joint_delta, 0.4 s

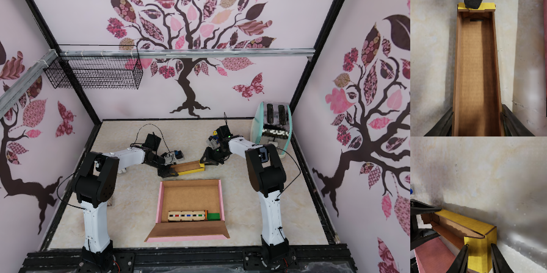R joints 18 125 86 -32 -38 19, 420 -67 35, 8 67 -74, 12 -74 -66, 28. L joints -18 120 76 -25 35 55, 391 74 17, 11 -62 -77, -98 -17 0, 52. Camera -143 -54 879, 65 -2 -76, -3 -100 0

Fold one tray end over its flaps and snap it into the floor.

R541566648305620459501 L498501501491496508497
